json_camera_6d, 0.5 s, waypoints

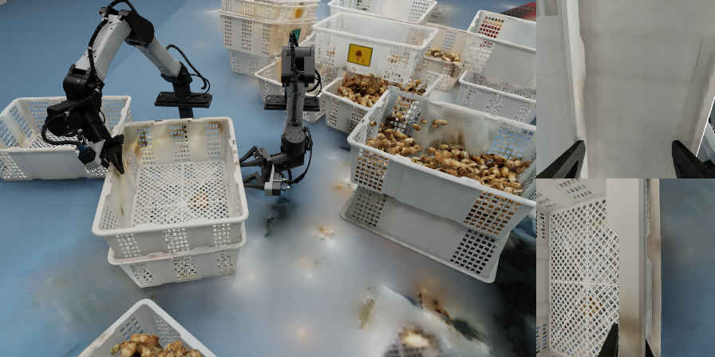R -418 -21 989, 38 88 28, -92 37 11, 13. L -80 -13 1044, -93 29 -22, -5 -69 -72, 79. Camera 911, 0 -73 -68
{"right": {"position": [-0.418, -0.021, 0.989], "rotation": [0.005, 0.305, -0.952, -0.924, 0.365, 0.113], "gripper": 0.013}, "left": {"position": [-0.080, -0.013, 1.044], "rotation": [0.358, 0.661, -0.660, -0.046, -0.693, -0.719], "gripper": 0.079}}

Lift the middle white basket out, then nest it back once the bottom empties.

{"right": {"position": [-0.414, -0.022, 0.986], "rotation": [0.000, 0.294, -0.956, -0.912, 0.392, 0.120], "gripper": 0.000}, "left": {"position": [-0.079, -0.013, 1.044], "rotation": [0.358, 0.657, -0.663, -0.049, -0.696, -0.716], "gripper": 0.080}}
